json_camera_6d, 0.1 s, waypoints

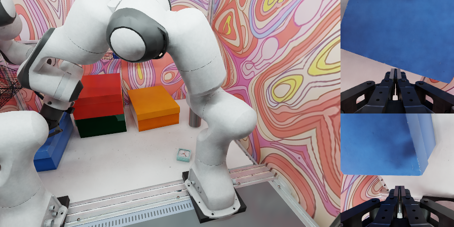R -516 103 745, -47 88 10, 88 46 10, 1. L -656 -56 1019, -27 87 41, -78 5 -63, 1. Camera 644, 0 -86 -52
{"right": {"position": [-0.516, 0.103, 0.745], "rotation": [-0.045, -0.136, 0.990, 0.880, 0.464, 0.104], "gripper": 0.001}, "left": {"position": [-0.656, -0.056, 1.019], "rotation": [0.569, 0.485, -0.664, -0.777, 0.053, -0.627], "gripper": 0.001}}

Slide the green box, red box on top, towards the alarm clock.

{"right": {"position": [-0.476, 0.086, 0.757], "rotation": [0.041, -0.118, 0.992, 0.872, 0.489, 0.022], "gripper": 0.000}, "left": {"position": [-0.640, -0.053, 1.014], "rotation": [0.648, 0.453, -0.612, -0.734, 0.157, -0.661], "gripper": 0.000}}
